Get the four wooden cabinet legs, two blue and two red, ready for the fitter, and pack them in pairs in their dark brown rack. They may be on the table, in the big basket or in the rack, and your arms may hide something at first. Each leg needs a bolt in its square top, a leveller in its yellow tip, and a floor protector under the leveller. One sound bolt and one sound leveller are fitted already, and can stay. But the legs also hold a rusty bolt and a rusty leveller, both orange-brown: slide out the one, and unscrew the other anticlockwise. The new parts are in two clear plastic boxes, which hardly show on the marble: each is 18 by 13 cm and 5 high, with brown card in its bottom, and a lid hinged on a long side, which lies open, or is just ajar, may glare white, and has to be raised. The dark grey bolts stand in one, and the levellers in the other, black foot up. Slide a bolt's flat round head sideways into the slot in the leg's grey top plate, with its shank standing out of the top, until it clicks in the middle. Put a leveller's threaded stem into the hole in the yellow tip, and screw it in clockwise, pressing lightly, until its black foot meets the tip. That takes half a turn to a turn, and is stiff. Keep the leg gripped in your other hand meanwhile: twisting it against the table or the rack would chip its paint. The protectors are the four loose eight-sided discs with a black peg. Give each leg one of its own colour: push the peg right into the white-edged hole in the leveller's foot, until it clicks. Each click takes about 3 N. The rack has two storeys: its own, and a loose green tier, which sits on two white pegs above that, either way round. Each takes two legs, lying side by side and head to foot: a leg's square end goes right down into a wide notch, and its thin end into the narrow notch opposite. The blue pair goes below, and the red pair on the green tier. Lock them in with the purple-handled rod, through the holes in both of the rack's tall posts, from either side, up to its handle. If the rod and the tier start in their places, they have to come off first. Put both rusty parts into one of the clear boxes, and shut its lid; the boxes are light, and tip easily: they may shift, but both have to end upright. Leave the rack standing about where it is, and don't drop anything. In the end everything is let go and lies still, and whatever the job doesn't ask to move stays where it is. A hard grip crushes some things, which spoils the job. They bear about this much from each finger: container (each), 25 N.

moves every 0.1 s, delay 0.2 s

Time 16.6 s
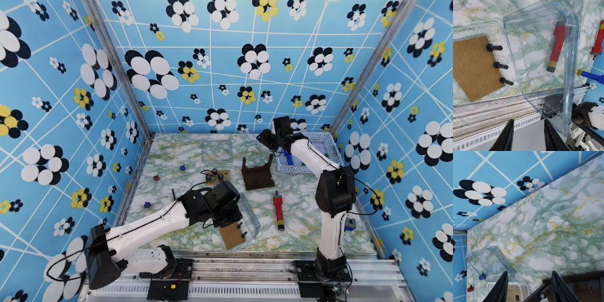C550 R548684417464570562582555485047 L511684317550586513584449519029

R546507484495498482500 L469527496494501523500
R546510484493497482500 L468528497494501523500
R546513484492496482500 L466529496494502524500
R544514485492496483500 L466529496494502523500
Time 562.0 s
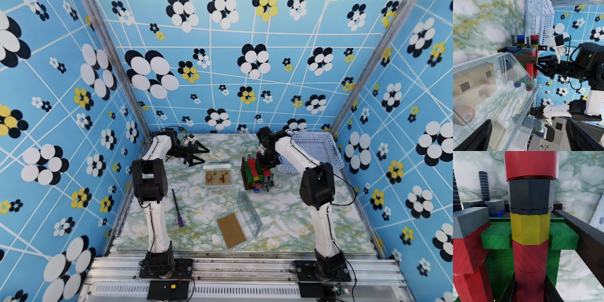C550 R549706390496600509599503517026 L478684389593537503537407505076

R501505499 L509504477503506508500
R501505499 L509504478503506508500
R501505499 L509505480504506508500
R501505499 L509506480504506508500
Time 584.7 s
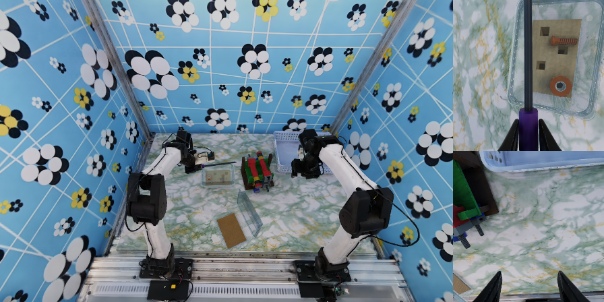C550 R583687366498600509600503491060 L469699387536589528518524404018

L508495506502502497490
L506497503
L504499501
hold
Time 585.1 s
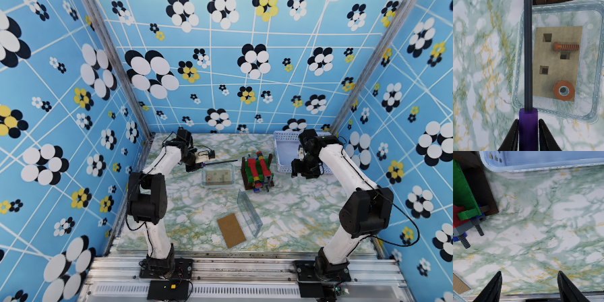C550 R583687366498600509600503491060 L471698388539588529516525404018

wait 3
L501500501
L502500501
L505500502
L507501502
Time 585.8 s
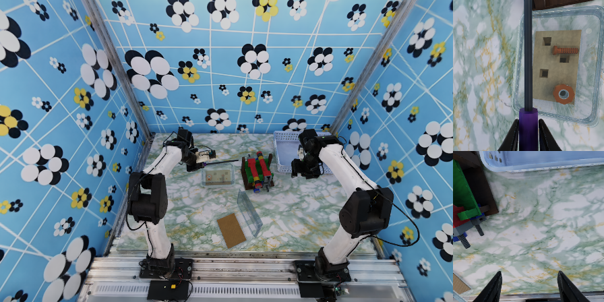C550 R583687366498600509600503491060 L472698389540587529516525404018

L507501502
L506501502499498501490
L504501502499498502490
L501501502499497502490
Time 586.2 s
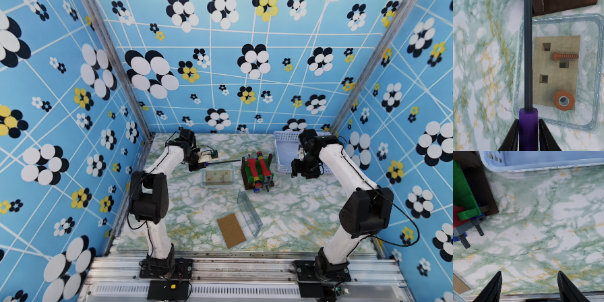C550 R583687366498600509600503491060 L475698389540587529514525404018

L498502500499497502490
L495503499499497502490
L495502499499497502490
L495503499499497502490
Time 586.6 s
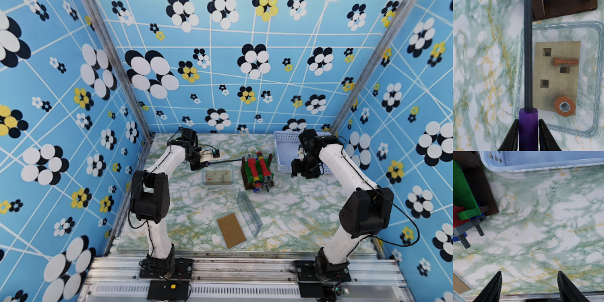C550 R583687366498600509600503491060 L476697390541587529515525404018

L496503499499497502490
L496502499499498502490
L497502499
L498502499
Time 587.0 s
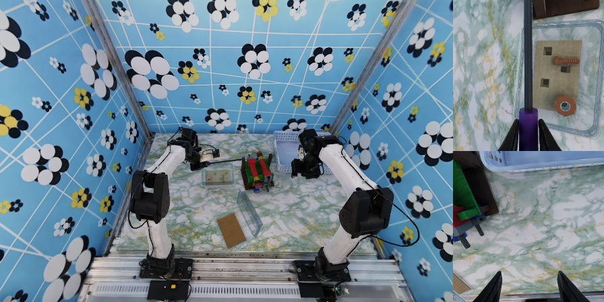C550 R583687366498600509600503491060 L475697390539587529516525405018

L499501498
L499501498
L500501498
L500501498
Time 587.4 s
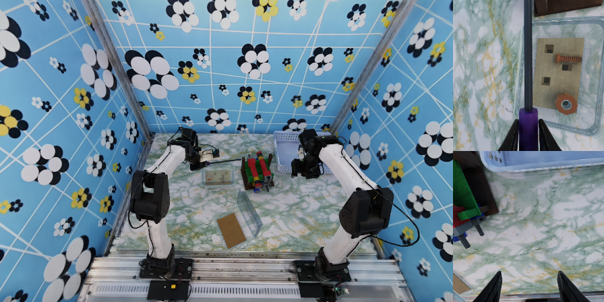C550 R583687366498600509600503491060 L475698390538588529516525405018

L500501498
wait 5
L502501499
L503501499
L504502499
L505502500
L505501501
L506500502
L507500503
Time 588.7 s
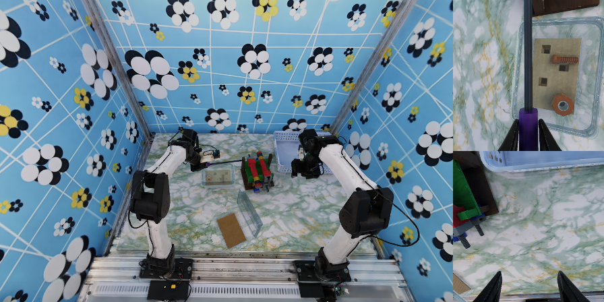C550 R583687366498600509600503491060 L476698389538588528516524404018

L508500504
L509499505
L511499505
L510499505
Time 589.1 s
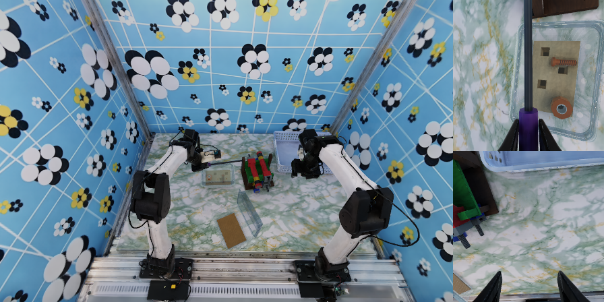C550 R583687366498600509600503491060 L477698389538588528517524404018

L509499505
L507499505
L506500505
L504499504
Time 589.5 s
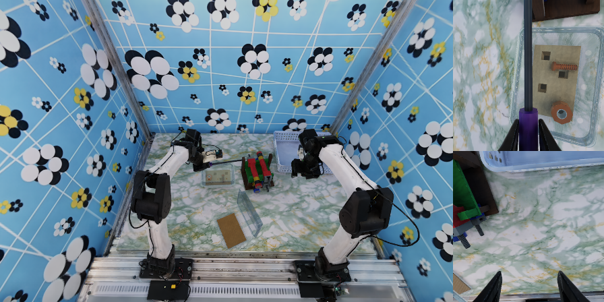C550 R583687366498600509600503491060 L479698389538588529517524404018

L503499504
L503499504
L503499503
L501499502
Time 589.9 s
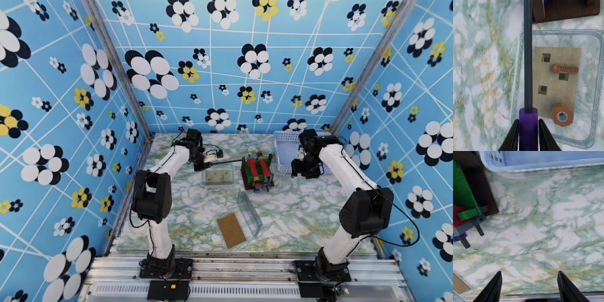C550 R583687366498600509600503491060 L480698390539588529517524404018

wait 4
L501500501
L504500502
L509500503
L514500503
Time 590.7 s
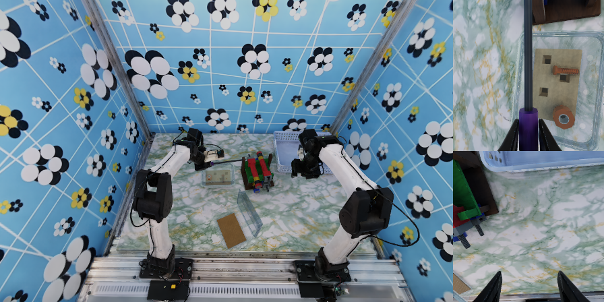C550 R583687366498600509600503491060 L480698390538588529516525404018

L517500503
L519501502
L520501502
L520501503
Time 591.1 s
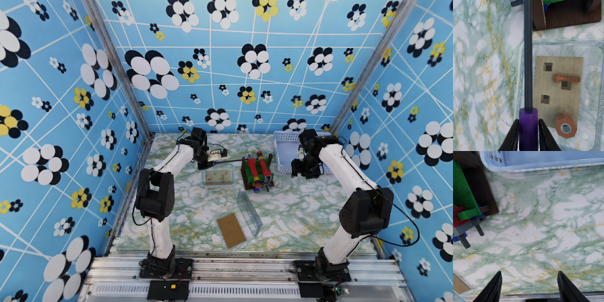C550 R583687366498600509600503491060 L485698391538588529515526404018

L520501503
L520501503
L519501502
L519501502
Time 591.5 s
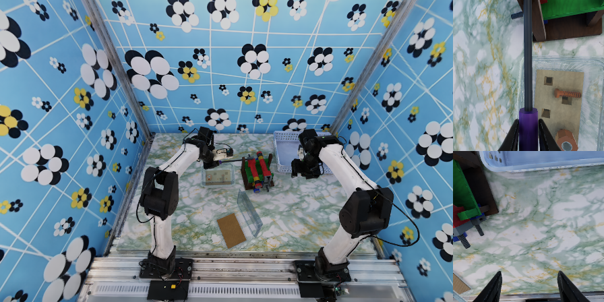C550 R583687366498600509600503491060 L492698393538588529514526404018

L519501502
L519501502
L519501503
L519501502
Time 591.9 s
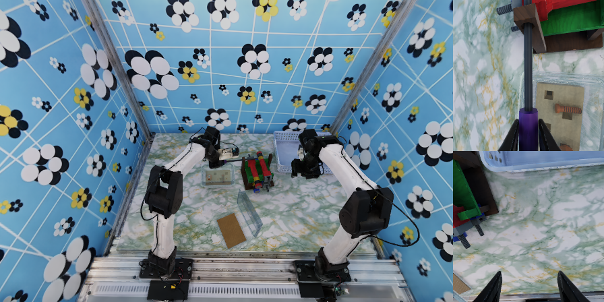C550 R583687366498600509600503491060 L498698394538588529514526404018

L518501502
L516500502
L512500501
L510501501
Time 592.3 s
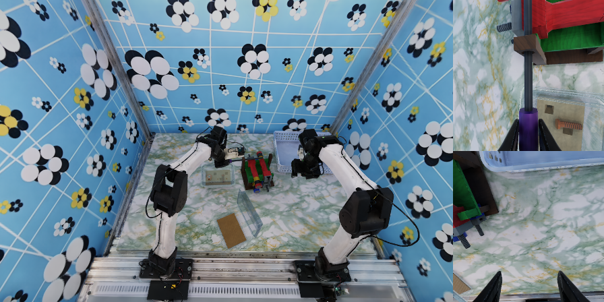C550 R583687366498600509600503491060 L504698395538588529514526404018

L508501501
L509501501
L509500501
L508500501
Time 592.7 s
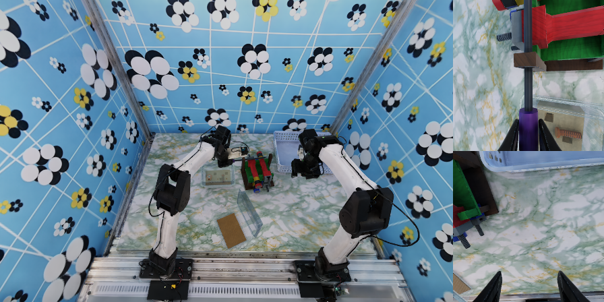C550 R583687366498600509600503491060 L507698395538588529514526404018

L507500501
L505501501
L503501501
hold
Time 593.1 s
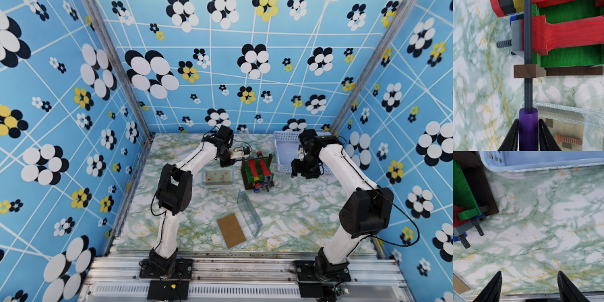C550 R583687366498600509600503491060 L509698395538588529514526404018

hold
hold
hold
L502500501
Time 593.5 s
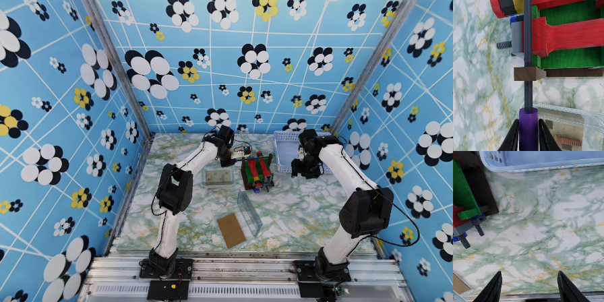C550 R583687366498600509600503491060 L509698395538588529515525404018

L503500501
L504500501
L504500501
L504500501
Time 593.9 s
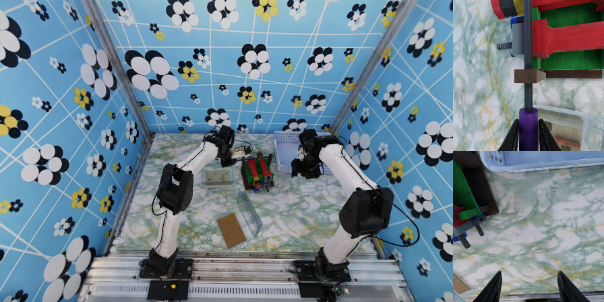C550 R583687366498600509600503491060 L510698395538588529516525404018

L504500501
L504500501500500501490
L505500501
L506500502
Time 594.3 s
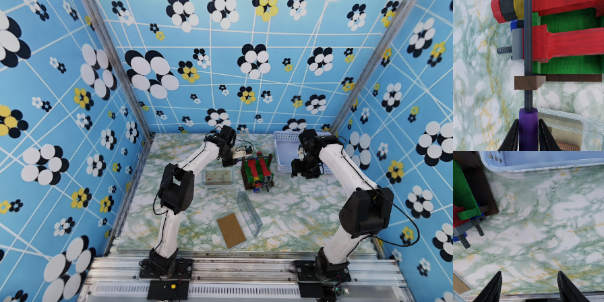C550 R583687366498600509600503491060 L512698396538588529516525404018

L507500502
L508501502
L509501502
L511501502
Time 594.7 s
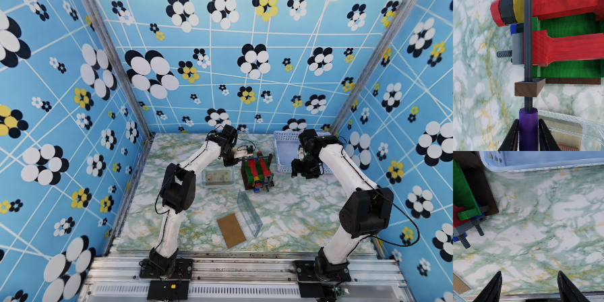C550 R583687366498600509600503491060 L513698396537589528516523404018

L514501503
L514500503
L513500503
L507500502
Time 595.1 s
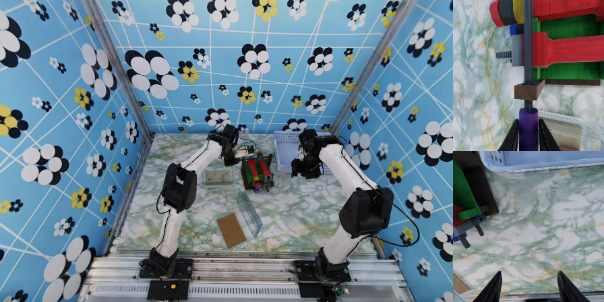C550 R583687366498600509600503491060 L516698396537589528516524404018

L503500501
hold
hold
hold
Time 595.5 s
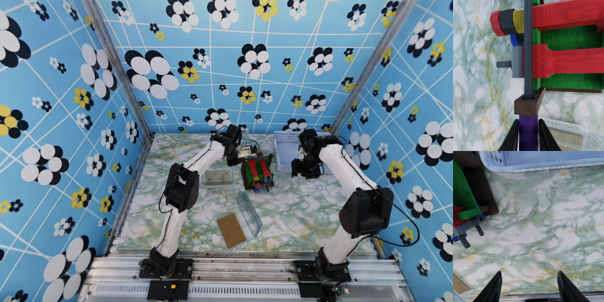C550 R583687366498600509600503491060 L517698396537589529516524404018

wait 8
L502499501501500500517
L502500501501500500517
L501500501501500500515
L496499500
L492499501
L494499500
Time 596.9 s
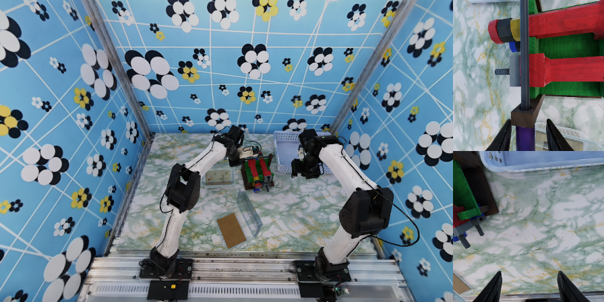C550 R583687366498600509600503491060 L519698396538588529515526404034

L493494498
L492489497
L489476495
L486462493
L475455487501498500505
L465454480501497499505
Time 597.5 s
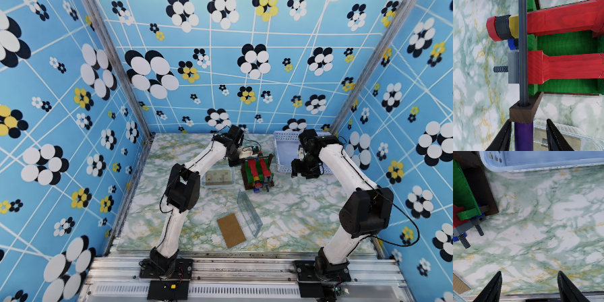C550 R583687366498600509600503491060 L518696396537589528515524404034

L456462474501495500511
L453471473501494499508
L454482474500494500505
L456490477501494500507
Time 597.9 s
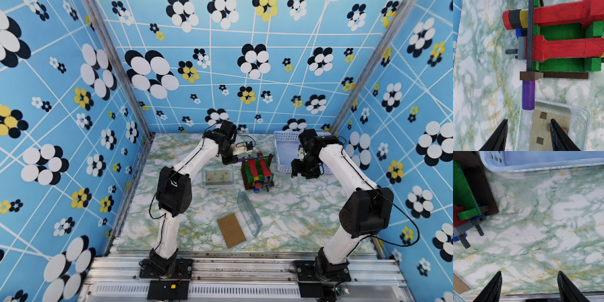C550 R583687366498600509600503491060 L507686391535589531521525405046

L458492480502494499507
L458492480503494499500
L472488487504496499500
L472488487504495499507
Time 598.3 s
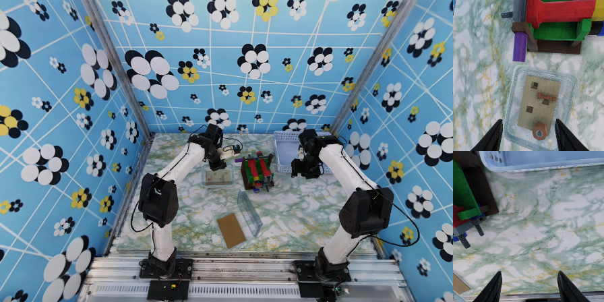C550 R583687366498600509600503491060 L492687383531590531528522407053

L470491485504495499507
L460496479502493499500
L469493485503494499500
L471492486504494499500
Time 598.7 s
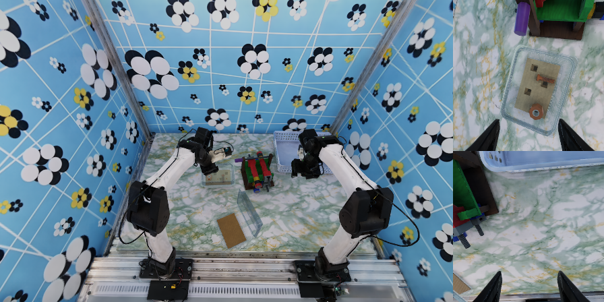C550 R583687366498600509600503491060 L482687379529590533535522409059

L470494485504494499500
L462498479502492500500
L469496485502494500500
L474495487503494500500
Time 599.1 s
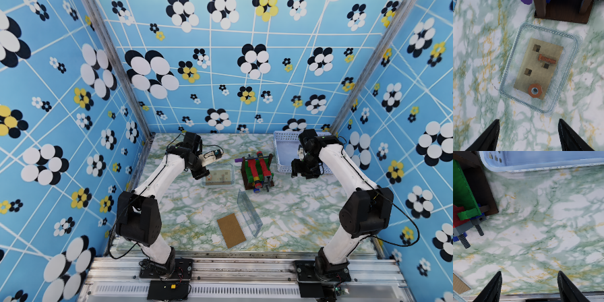C550 R583687366498600509600503491060 L472687374526589537543523413059

L478497487502495500500
L476500484501495500500
L477498486502495500500
L482497487502496500500
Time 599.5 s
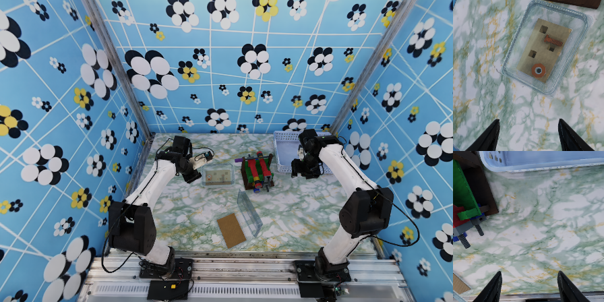C550 R583687366498600509600503491060 L464687371523589539550524417059

L487497490502498500500
L489497491502498500500
L490498492
L490498491502499500500
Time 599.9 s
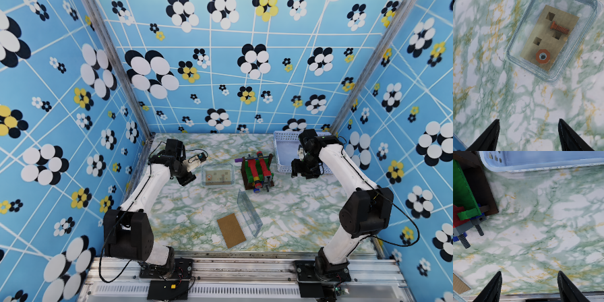C550 R583687366498600509600503491060 L459687369521589541554524419059

L490497491502499500500
L491497491502499500500
L493497492
L496498493
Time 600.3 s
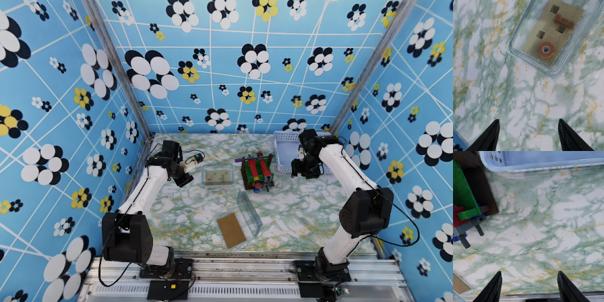C550 R583687366498600509600503491060 L456688368520589541556524421059

L498498494
L500497495
L500496495
L500496495
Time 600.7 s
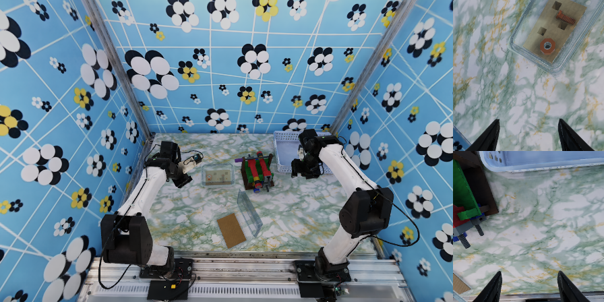C550 R583687366498600509600503491060 L455688368520589541557524421059

L500497496
L500498497
hold
hold
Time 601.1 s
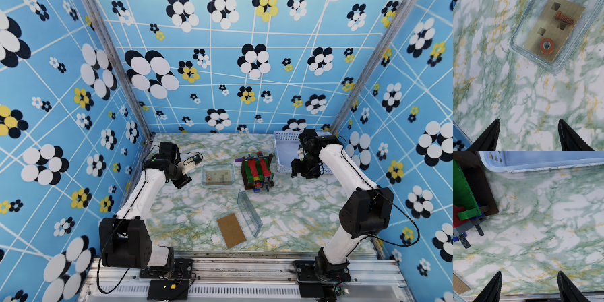C550 R583687366498600509600503491060 L455687367519588543556526421059

hold
hold
hold
hold
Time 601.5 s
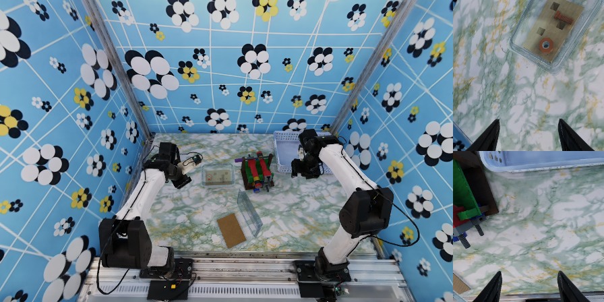C550 R583687366498600509600503491060 L455687366520588543556525421059

hold
hold
hold
hold
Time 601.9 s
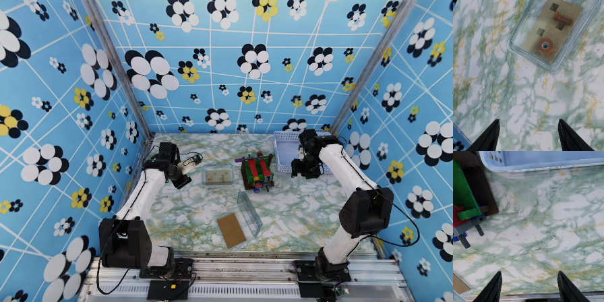C550 R583687366498600509600503491060 L455687366520588543556525421059

hold
hold
hold
hold
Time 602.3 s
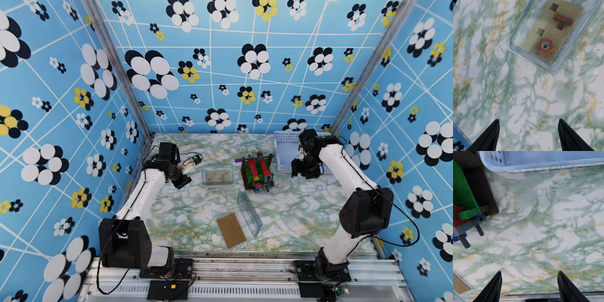C550 R583687366498600509600503491060 L455687366520588543556525421059

hold
hold
hold
hold
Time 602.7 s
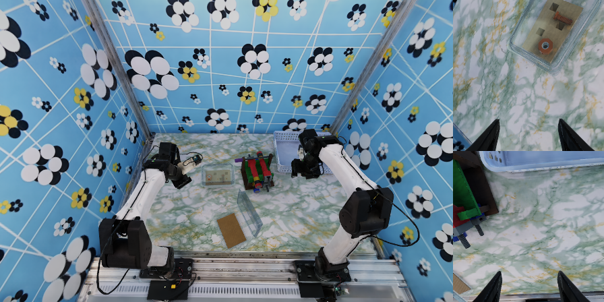C550 R583687366498600509600503491060 L455687366520588543556525421059

done
